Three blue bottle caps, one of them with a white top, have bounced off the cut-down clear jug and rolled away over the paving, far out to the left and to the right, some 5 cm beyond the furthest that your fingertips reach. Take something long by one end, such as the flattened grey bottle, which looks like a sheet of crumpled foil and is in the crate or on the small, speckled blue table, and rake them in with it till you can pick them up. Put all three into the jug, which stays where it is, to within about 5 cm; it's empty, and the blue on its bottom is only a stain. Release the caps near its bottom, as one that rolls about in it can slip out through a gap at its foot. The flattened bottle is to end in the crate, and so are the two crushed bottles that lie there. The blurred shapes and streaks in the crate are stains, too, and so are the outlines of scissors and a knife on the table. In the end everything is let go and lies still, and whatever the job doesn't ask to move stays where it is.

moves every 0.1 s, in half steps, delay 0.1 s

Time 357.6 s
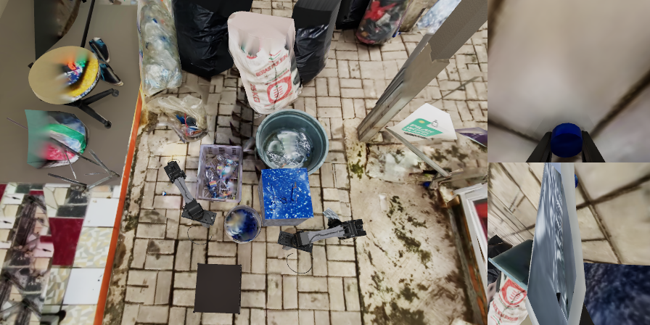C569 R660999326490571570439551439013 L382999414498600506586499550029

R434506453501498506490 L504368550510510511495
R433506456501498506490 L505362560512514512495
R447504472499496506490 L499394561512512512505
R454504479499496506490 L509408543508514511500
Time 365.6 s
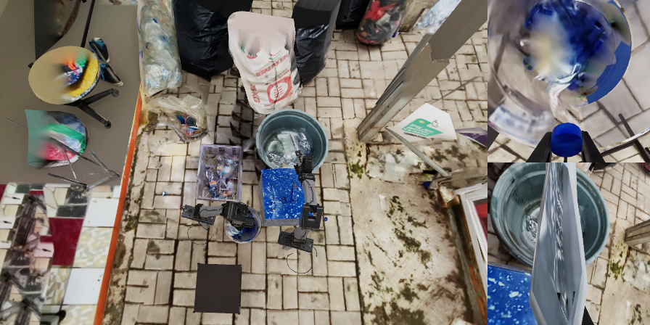C569 R597903402509575565591468525013 L496987315500600497574499433029

R424500562510472474490
R416504561510470474490
R414502561512470474490
R416500561513472476490
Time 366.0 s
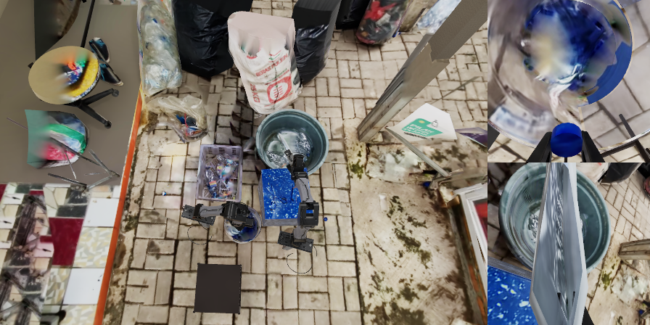C569 R586905406509575566582457538013 L496987315499600498574499433029

R412502560515470476490
R410504558515470476490
R411506556513472476490
R407508554513472476490
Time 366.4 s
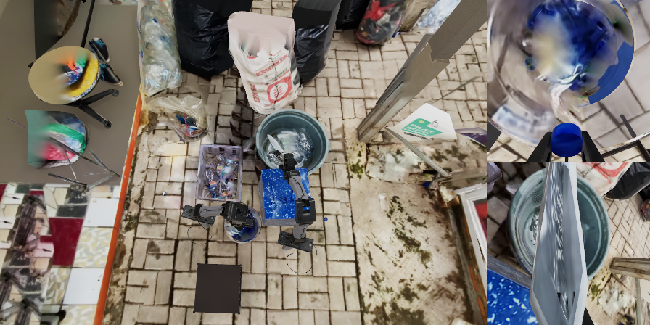C569 R574908409508574567569447550013 L496987315499600498574500433029

R405510553515470476490
R408512550515472478490
R404516549513470476490
R402518549515470476490
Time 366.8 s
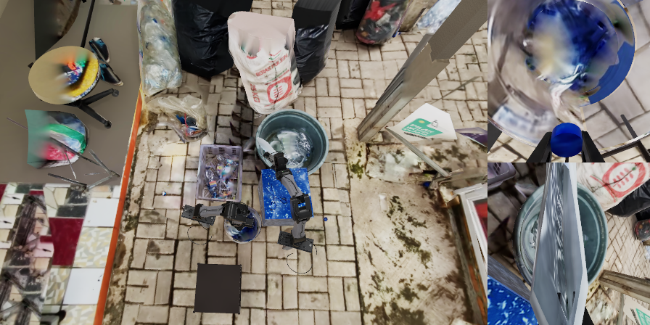C569 R561911412507572569553439559013 L496987315499600499574500433029

R404516547515472478490
R401522541513470478490
R399524540513470478490
R403524539513472480490
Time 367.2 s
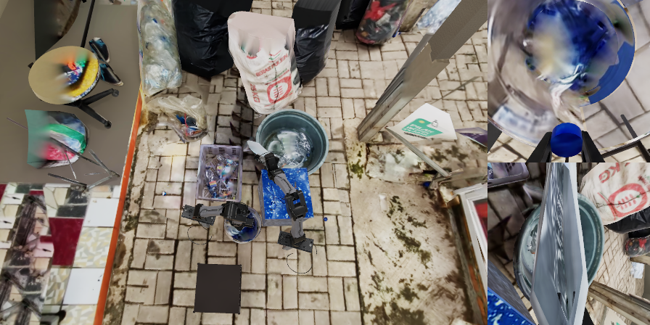C569 R549915414506571570535433565013 L496987315499600499574500433029

R400530535513470478490
R400536531513470478490
R404536531513472478490
R403542527513470478490
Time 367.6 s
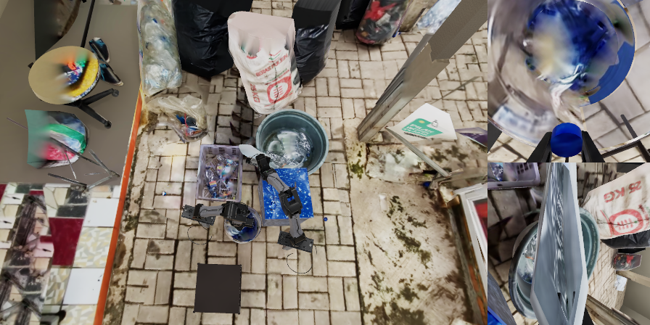C569 R537920416504570572516429568013 L496987315499600499574500433029

R403544525513470478490
R406544522513470480490
R406550518513470480490
R405556514513470480490
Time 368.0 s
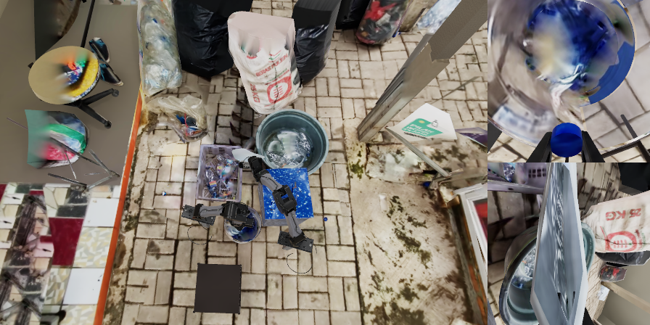C569 R525927416502569573497427569013 L496987315499600499574500433029

R411554513513472480490
R410560509513470480490
R414560509513470480490
R418560508513472482490
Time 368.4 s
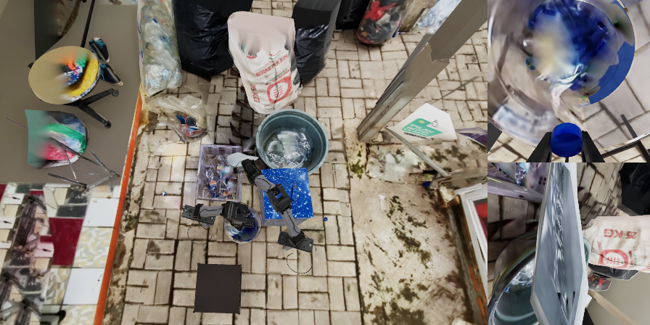C569 R515936415500568574478428566013 L496987315499600499574500433029

R432546508512478488490
R440540507511480490490
R445534508511484492490
R445532510511484494490
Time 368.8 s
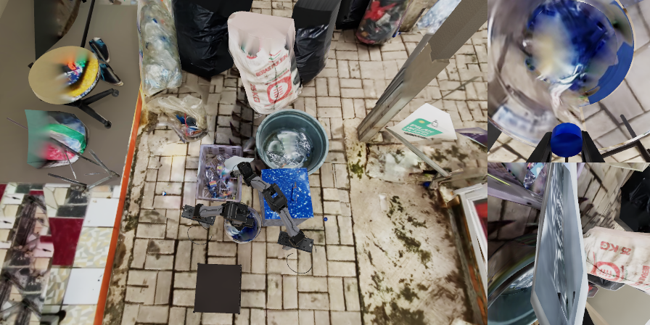C569 R509942414498567574464430562013 L496987315499600498574500433029

R448538504509486495490
R452538501508486497490
R456536503508488497490
R456532505508490499490
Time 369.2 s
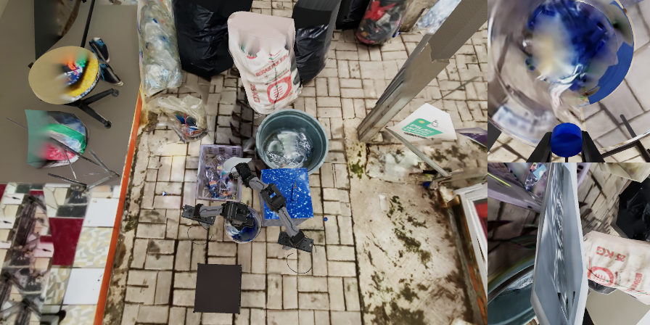C569 R506945414497566575457432559013 L496987315499600498574500433029

R456530505508490501490
R456530503508490501490
R458530500508492501490
R462526502506494501490
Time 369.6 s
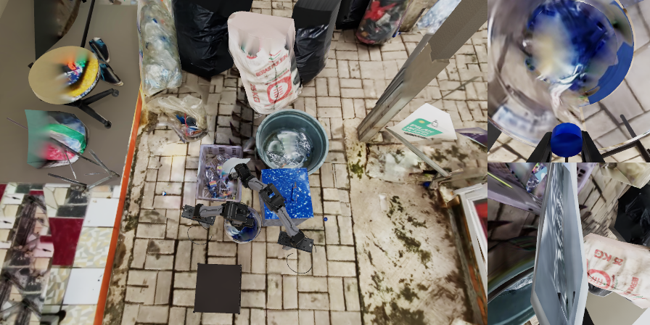C569 R504947414496566575453432557013 L496987315499600498574500433029

R464522503507494503490
R468520505507496503490
R470520504507496505490
R470520504507496505490
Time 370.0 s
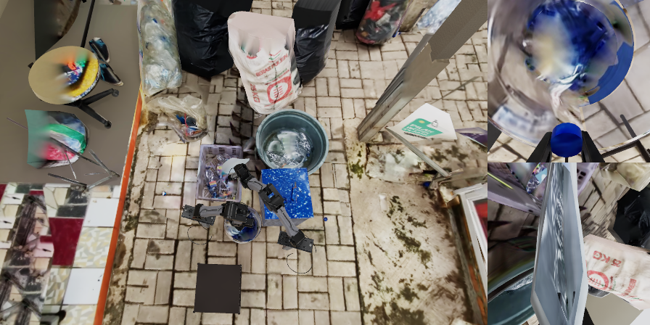C569 R503948414496566575452433556013 L496987315499600498574500433029

R470522504505496505490
R470522503505496505490
R470522503505496505490
R455548497502492500490
R440572491501488496490
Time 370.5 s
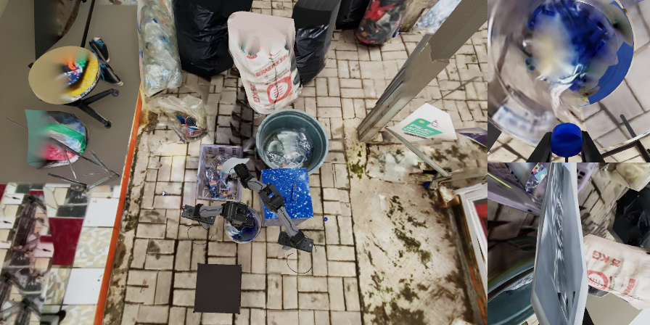C569 R503948414496565576452432556013 L496987315499600498574500433029

R427594485499484492490
R430612478497484490490
R438614481497486490490
R449610485499488490490
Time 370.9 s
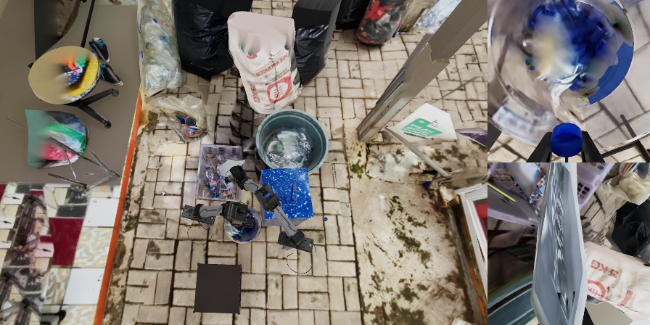C569 R496956413494566575447434553013 L496987315499600498574500433029

R460612490499490492490
R466616491499492494490
R470612490499494496490
R474614490
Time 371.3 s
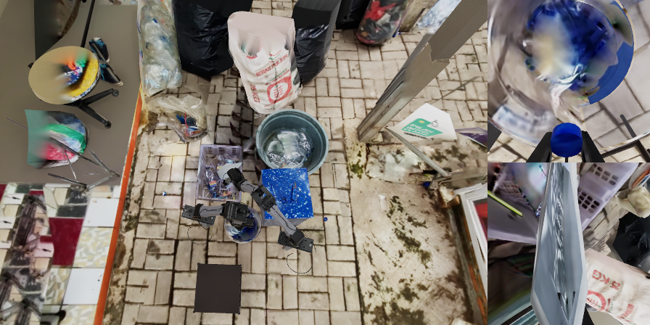C569 R491971413493567574442437552013 L496987315499600498574500433029

R474616490
R478588489
R481584485
R483582484
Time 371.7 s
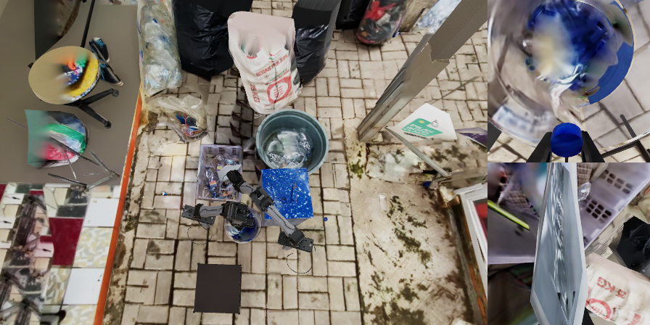C569 R490983414494567574441438552013 L496987315499600498574500433029

R482566487
R487558480
R490548475498498498531
R487540480498496500531
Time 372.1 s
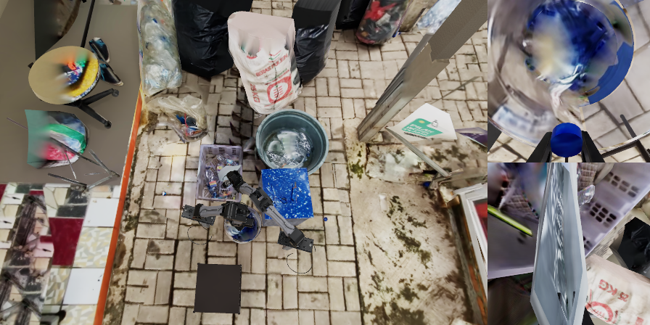C569 R489988415493567574441437551017 L496987315499600498574500433029

R487540480498496500522
R489542477
R489542477
R490542477
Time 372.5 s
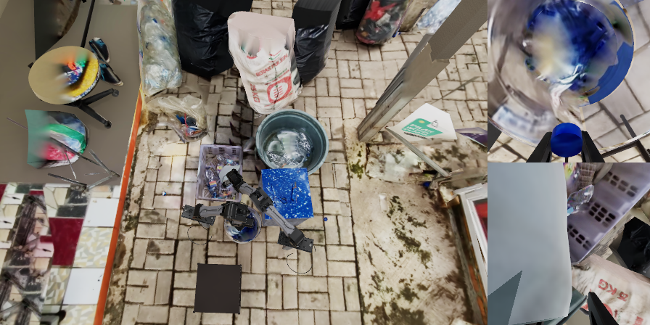C569 R489987415493566574442437551043 L496987315499600498574500433029

R489542477
R489542477
R489542477
R489542477
R501522467
R514502457
R517486455 L500530498
R497440482507498509500 L500560498
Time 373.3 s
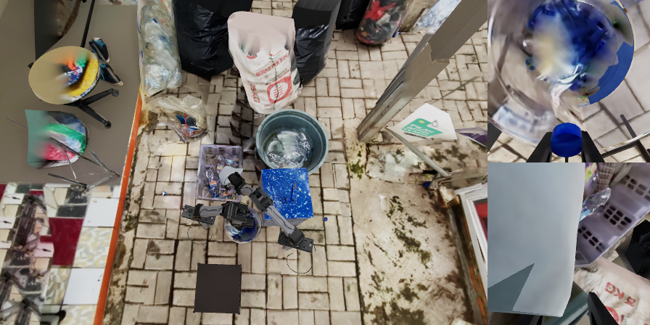C569 R495994408498572570438444555043 L496987315499600498574500433029

R475404510517498518500 L500590498
R465410520519498519500 L500578498
R473408524515500518500 L506576497
R485412522511504517500 L516580496499500492500
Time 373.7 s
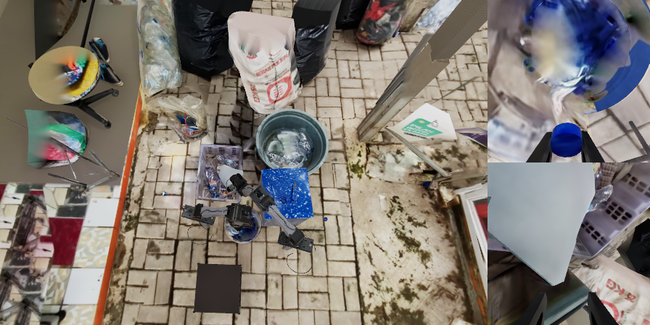C569 R497987406497571570438444555043 L494995315496600499574502433029

R499404520504508516500 L514600496499500492500
R495420521504508514500 L502580498
R500418526502510516506 L500576500
R506424523498512514506 L506580499
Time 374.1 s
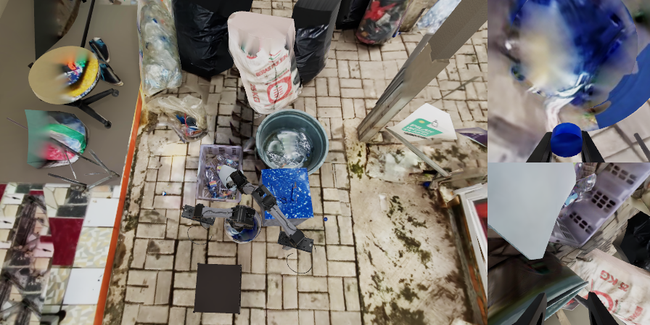C569 R497973409496569573442439554044 L495999315498600498574501433029

R513422520496516513500 L508598499
R509438517496512513500 L496580501
R507430519496514515505 L490574501
R509426521496514515505 L492574503
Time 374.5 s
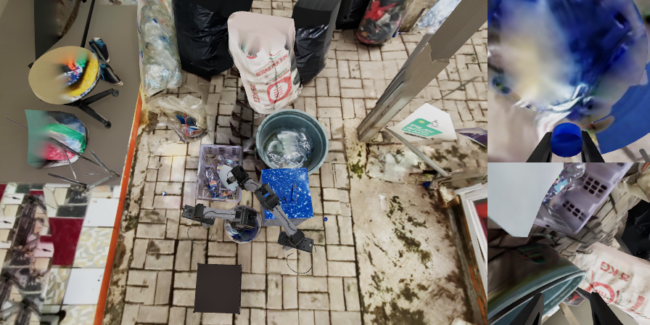C569 R500964412498569572446439558048 L496999315499600498574499433029

R512414526494516517500 L494588503
R504420528498514516500 L486572504
R503410532501514520500 L483560505
R506408529499514520500 L484552504
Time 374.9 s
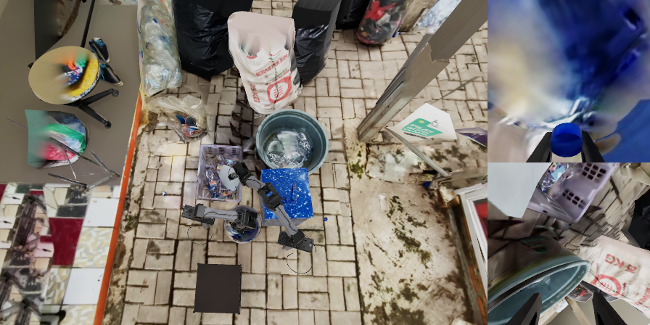C569 R505954416503572570452440564053 L497999314500600498574498433029

R514404528497514521500 L488558504
R508418525499512518500 L483550505
R514416526499512520508 L479548505
R518418524499512520508 L477546506
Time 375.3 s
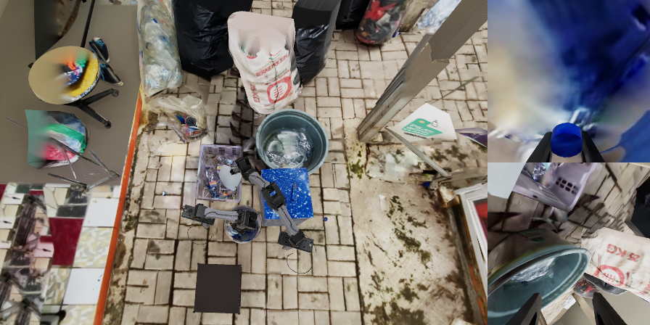C569 R511944419505573568459439568055 L498999314501600497574498433029

R526414522497514521500 L481552505
R515424522499512518500 L477544506
R522422523499512520505 L475534508
R529426520499512520505 L475526508
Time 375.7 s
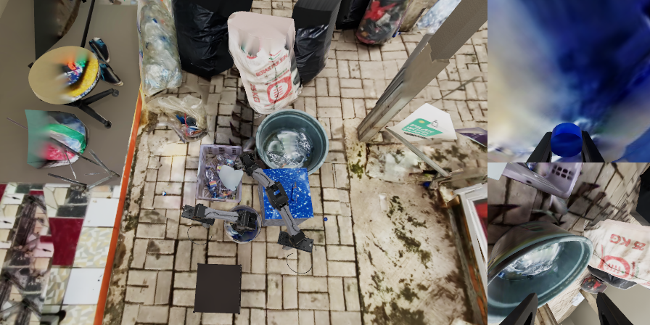C569 R517935422507575566466440572061 L498999314501600497574497433029

R541426520497514519500 L475524508
R527434520499510518500 L475522506
R531434520501510518500 L475524506503500504517
R537438515499510518500 L475524506503500504517
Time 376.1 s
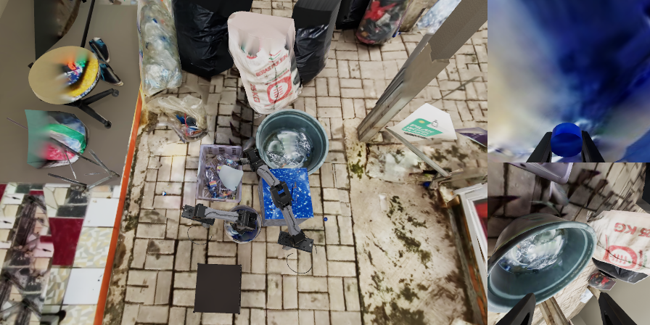C569 R527928425510577563473441576065 L498999314501600497574497433031

R549438515497512519500 L475522506503500504511
R537446515499510518500 L473522506
R541446516501510518508 L473522506
R543448514501510518508 L473522506
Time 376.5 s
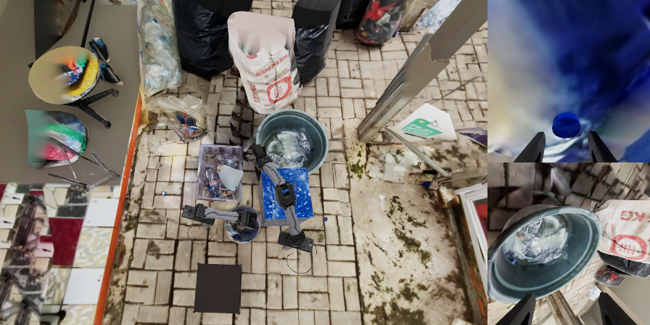C569 R537923427512579560479443579067 L499999314502600497574497433044

R553448514499512518500 L471522506
R538452512501510518500 L475520506
R542454512501510518500 L486512502
R544456510501510518500 L496508501
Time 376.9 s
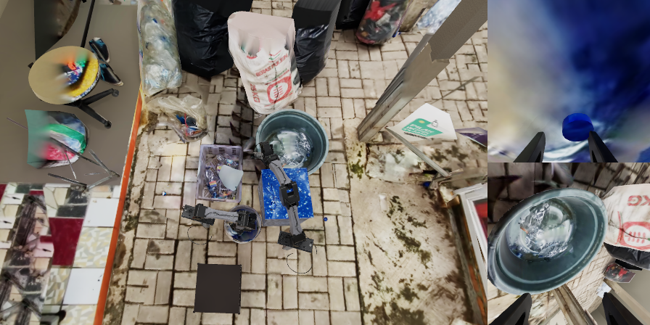C569 R548920428514581557485445582072 L496999315499600498574499433044

R554456510501510518500 L496508501
R542460512503508518500 L496508501
R546462509502508516508 L496478501
R546464507502508516508 L496448501
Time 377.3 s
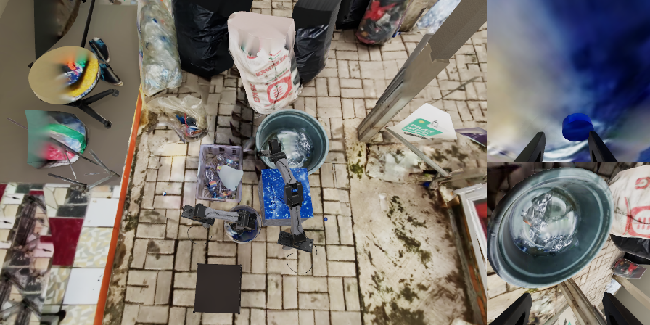C569 R560918428515583554493447584074 L496999315499600498574499433044

R553466504500508516500 L500418500
R543468506502506514500 L518420497
R547472503502506514500 L544414493499500490500
R547476501500506514500 L543410491499500490500
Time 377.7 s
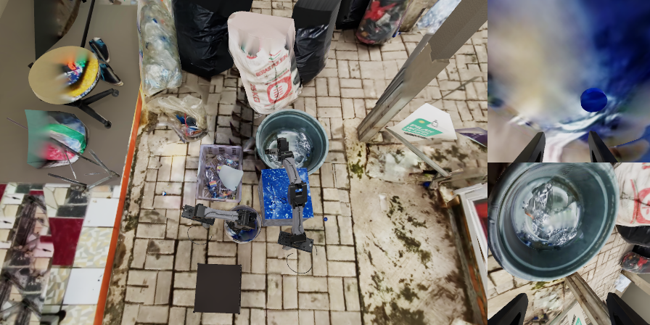C569 R571916428516584551500448586080 L490999316495600499574503433044

R557478500500506514500 L523398494
R544480499500504512500 L517418495
R546482499500504512507 L516418496
R544482497500502514507 L507414495
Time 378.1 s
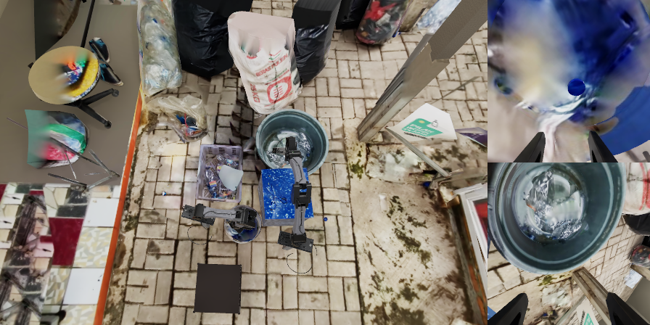C569 R584916427517586548509451586082 L495999315500600498574499433044

R554484496500504514500 L499400496
R544480499502502512500 L503418495
R546484497502504512500 L506420499
R546486495502502512500 L498418502
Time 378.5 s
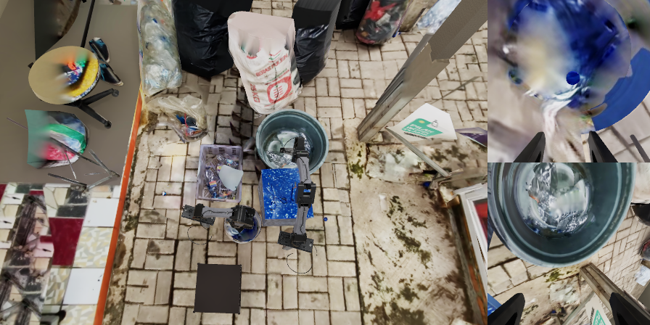C569 R595917425517588544514453587087 L496999315501600498574498433044

R554488494502504514500 L489406506499500506500
R542488496504502512500 L495424505
R544496493502504512505 L491434518497500507505
R541502490500502512505 L478440530495502509505
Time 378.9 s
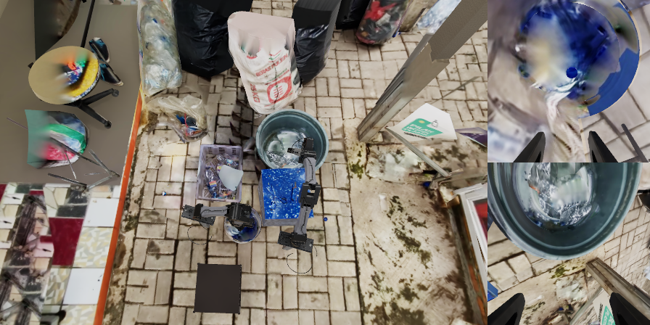C569 R608917423517589542521455587088 L497994316502600499575498434045

R549510487498504514500 L468432539494502513500
R539510488500502512500 L476444526491504509500
R540520486498504512500 L472456529489506510507
R536532484496504513500 L461466536487508510507
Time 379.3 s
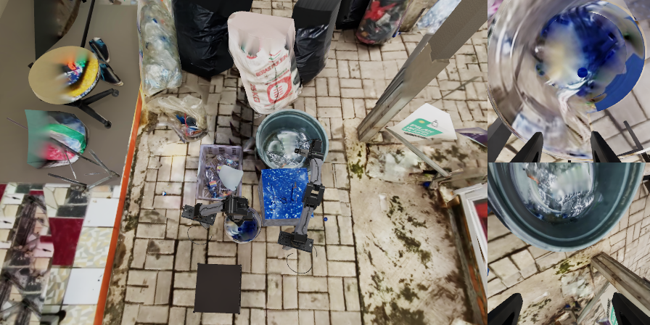C569 R618918420518590540528457586091 L495986323498600499577501436050

R543542479496504515500 L449464550486506512500
R532544483494502515500 L459468537487508510500
R531556479494504515500 L458474533485510506507
R530564481494504515500 L455480535484510504507
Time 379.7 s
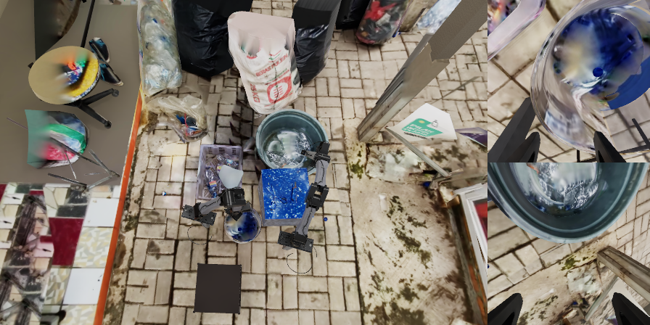C569 R627920416517591538533459585091 L488984332492600496579503438055

R533580477493504517500 L442482547484508504500
R526572486494504515500 L455482535486508504500
R528582486494504515500 L454486529488512502507
R524596484492504515500 L450488530488512500507
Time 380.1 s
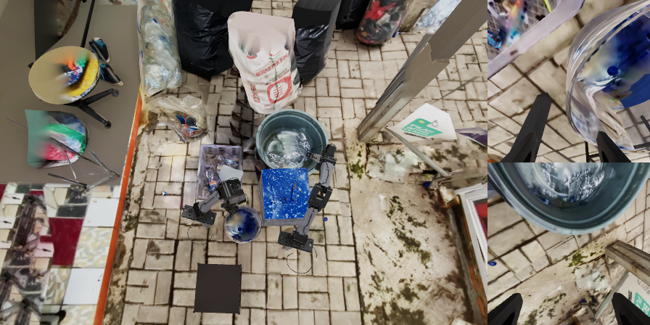C569 R636923411517592534540462584091 L480983341489599491579503439063

R527608478491504518500 L440490541488510498500
R522598483492504515500 L450490532490508498500
R521598479494504515500 L452494530491510495508
R517598479494504515500 L450498532491512495508
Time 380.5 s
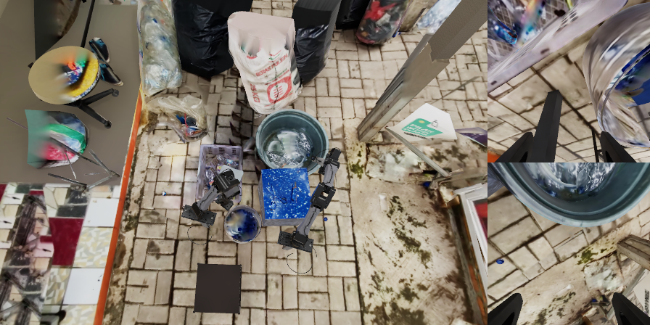C569 R643932406515594529545467583091 L471983348488598486580501440069

R520608475494506517500 L437500540491510495500
R513598482494504515500 L448500532493510497500
R511602476494506515500 L443504525494512499507
R508604474494504515500 L435506522494514499507
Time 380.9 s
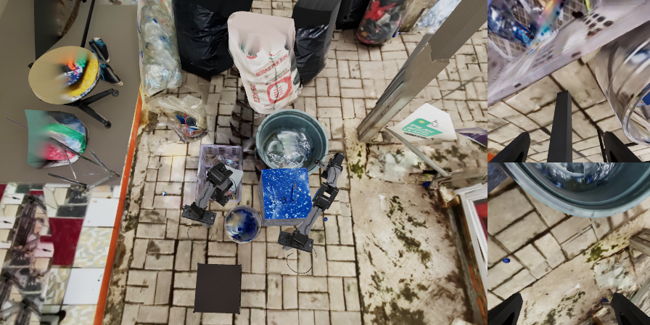C569 R649940400514596525551471581091 L463983356490598484581498442076

R511612468494506517500 L423508528494512499500
R506602473494506515500 L435506522494510499500
R503604469494506515500 L438508519494512499507
R499604470496506515500 L437508522493514497507
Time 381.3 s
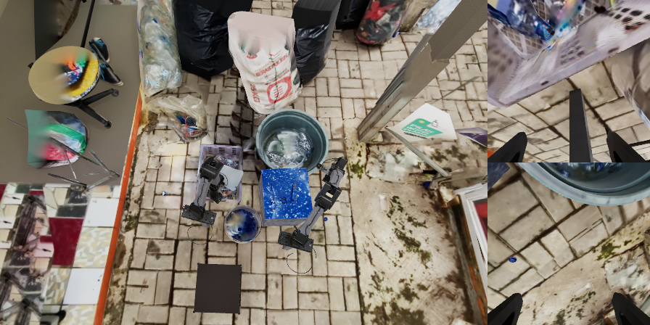C569 R654949395513597522555475580091 L452984361491598482582497443081

R503612465496506515500 L427510527495512497500
R497604470496506515500 L443508527497510496500
R497604466494506515500 L443508525497514496500
R495604466496506515500 L439510525497514496500
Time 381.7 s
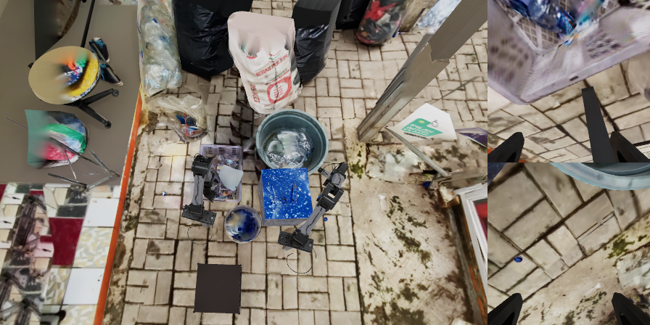C569 R657959388511598518560479577091 L440985365491598480582496444087

R494612458494508515500 L428512529495512495500
R490604463494506515500 L440508519495510497500
R488606459494506515500 L444508515493512495500
R486606460496508515500 L440508507491512495500
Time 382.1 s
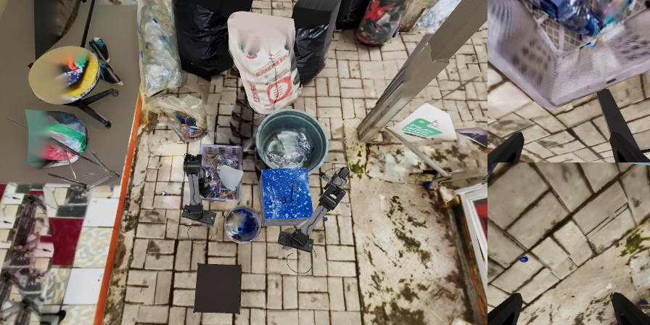C569 R660969383510598514564483575091 L429987372492598483583497444087

R487614451496508515500 L429512509491510493500
R483602456496508515500 L441510501491508495500
R481602454496508515500 L445512498493512493500
R481602454496508515500 L445514498491512491500
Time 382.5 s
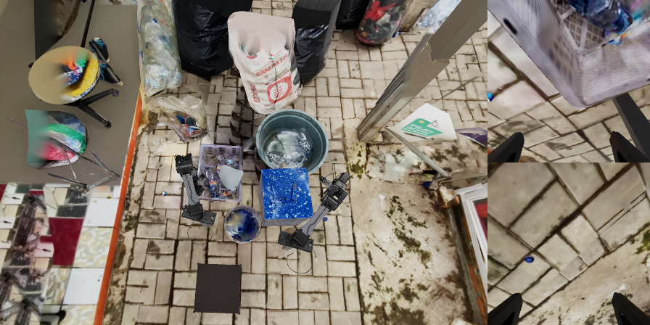C569 R662979376508599511568486572091 L418989376493598484583497444087

R480610450496508515500 L434518504493510491500
R477602453494508515500 L446514502493508493500
R472602450494508515500 L449516500495510491500
R472600450496508513500 L451522495492512489500
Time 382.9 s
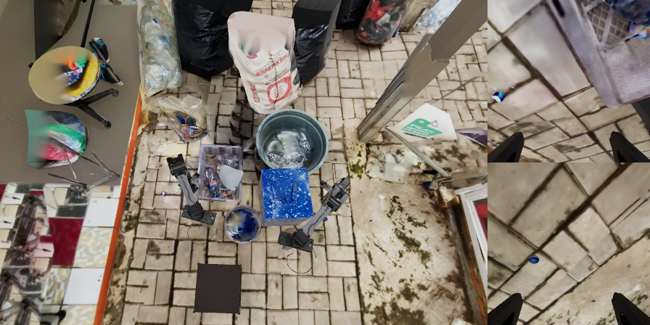C569 R664988369507599509571489569091 L406991379494599485583497444087

R473608441496510513500 L439528501494510489500
R472598448494508513500 L453522497495508491500
R469600444494508513500 L457524498496508488500
R469598444494508511500 L457530496496510488500
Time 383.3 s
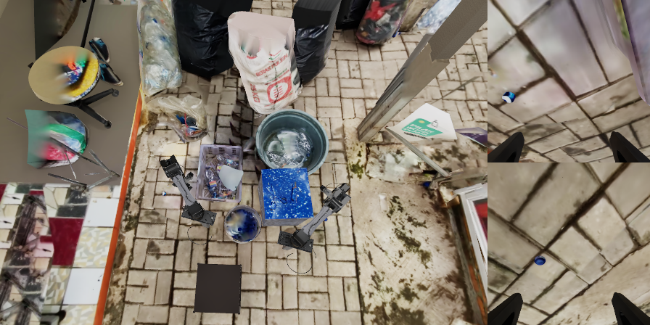C569 R664997363506600507574491566091 L395995382495599486583496444087

R470606438496510511500 L443538500498508488500
R469594442494510511500 L459530496498506488500
R466596438494510511500 L461532496498508488500
R466594438494510511500 L461536498500508488500
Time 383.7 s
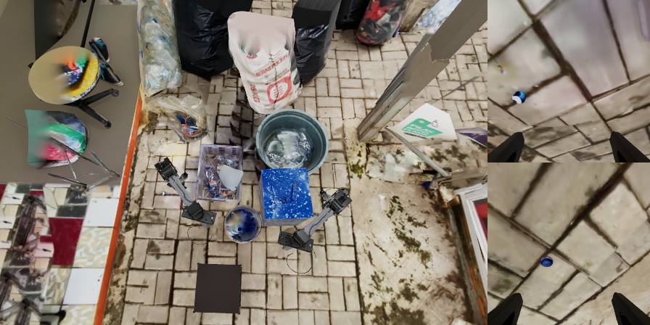C569 R664999356504600505578494562091 L383999383495599487582497443087

R466602432494510511500 L452546501502508486500
R465590441494508511500 L465536497502506486500
R468590446495508509500 L467538499502508486500
R475590453497508507500 L470540501504508485500
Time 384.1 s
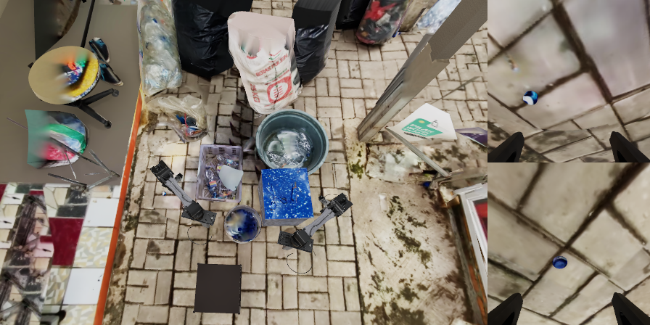C569 R663999347501600502581498558091 L372999384495599488582498443087

R476598451497508505500 L458550504506508485500
R473586456497506505500 L473540498506506485500
R469590456497506507500 L473544498506506485500
R470596462497504507500 L476550500506508483500
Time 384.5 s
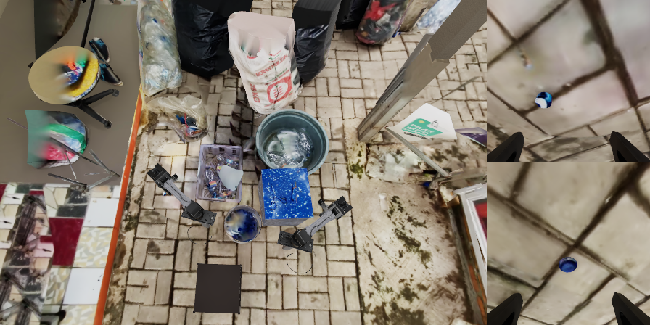C569 R662999341501600500584499554091 L362999385495599491582499442087

R475602465499504504500 L470556504508508485500
R466588465497502507500 L484544498506506485500
R461562469497500509500 L499540494506506485500
R465540481497500509500 L508538499504506485500
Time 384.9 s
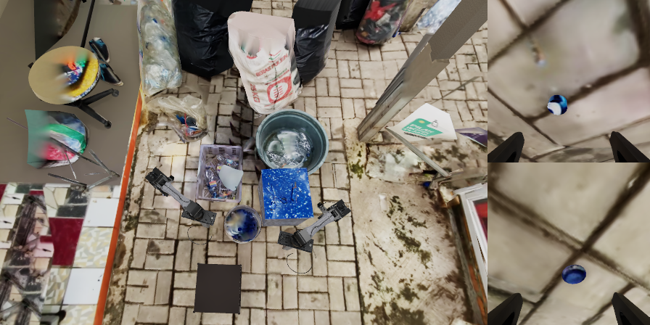C569 R663999337501600500585499552091 L354999385495600494581500442087

R472530490499498506500 L509540503506506485500
R472530490499498506500 L510538500504504485500
R468532489499498508500 L512530498504504485500
R466532487499500508500 L514524498504504487500
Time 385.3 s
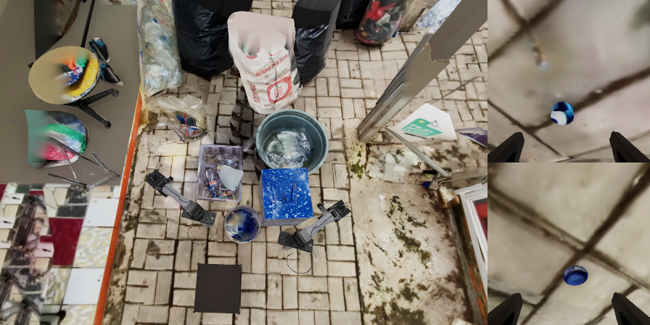C569 R663999337502600500585499552091 L351999385496600495581500441087

R466532487499500508500 L516522500504504487500
R463532485497500509500 L514522502504504487500
R463532485497500509500 L514524502504504487500
R463532485497500509500 L516522500504504487500
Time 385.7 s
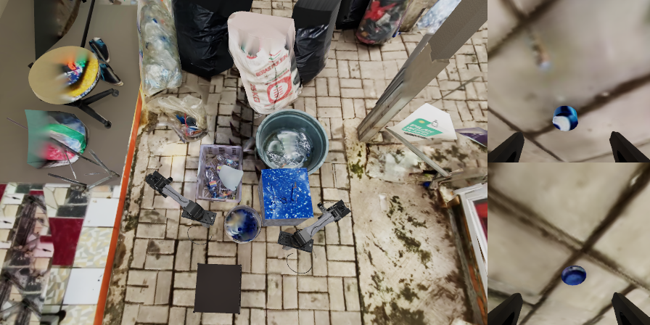C569 R663999337502600500585498552091 L350999385496600495580500440087

R463532485497500509500 L520516497504502487500
R463532485499500508500 L522512499504502487500
R463530485499500508500 L522508501504502487500
R472520490499500506500 L521508503504502489500
